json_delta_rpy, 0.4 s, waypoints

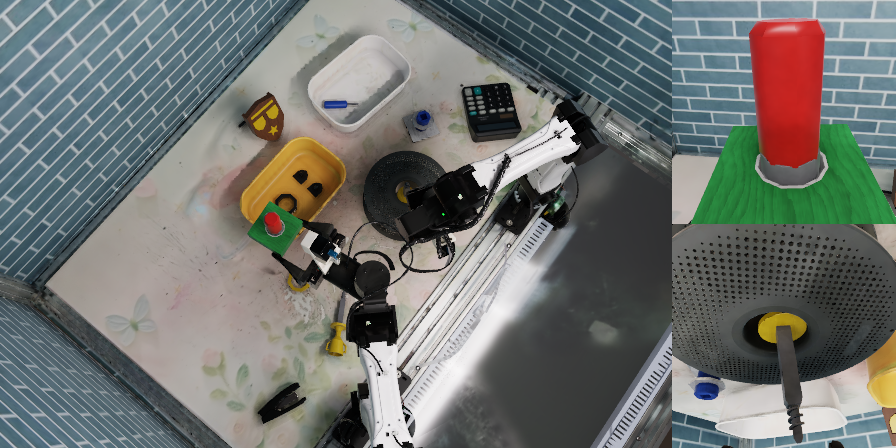R 185 -89 172, 41 -22 -89, 51 86 2, 41. L 310 173 317, 99 10 0, 10 -99 2, 72. Camera 72 344 1417, 17 -21 -96, -79 -62 0

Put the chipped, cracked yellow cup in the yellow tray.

{"right": {"position": {"x": 29.7, "y": -8.6, "z": -50.8}, "rotation": {"roll": -2.4, "pitch": -1.2, "yaw": 0.8}, "grip": 0.42}, "left": {"position": {"x": 0.0, "y": 0.0, "z": -0.1}, "rotation": {"roll": 0.1, "pitch": 0.1, "yaw": 0.0}, "grip": 0.33}}
